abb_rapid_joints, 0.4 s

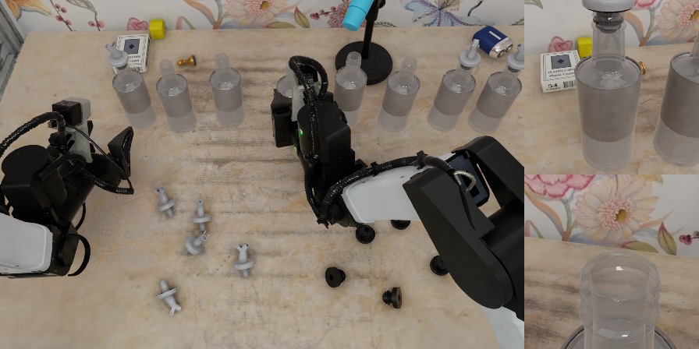R joints 34 131 73 49 20 4, 530 -10 92, 96 24 -16, 24 -97 -1, 53. L joints 4 108 31 64 15 2, 450 289 93, 96 -20 -19, -20 -98 2, 68. Camera -8 0 705, 52 5 -85, 3 -100 -4
T_ROB_R: MoveAbsJ [34.2,131.4,73.0,48.6,20.0,4.0], vmax, fine, tool0;
T_ROB_R: g_MoveTo 52.6;
T_ROB_L: MoveAbsJ [4.2,107.7,31.5,64.3,15.2,2.0], vmax, fine, tool0;
T_ROB_L: g_MoveTo 67.9;

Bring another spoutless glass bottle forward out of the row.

T_ROB_R: MoveAbsJ [34.3,131.6,73.0,48.2,20.1,3.8], vmax, fine, tool0;
T_ROB_R: g_MoveTo 34.1;
T_ROB_L: MoveAbsJ [4.5,106.6,31.0,65.0,16.0,2.6], vmax, fine, tool0;
T_ROB_L: g_MoveTo 69.0;
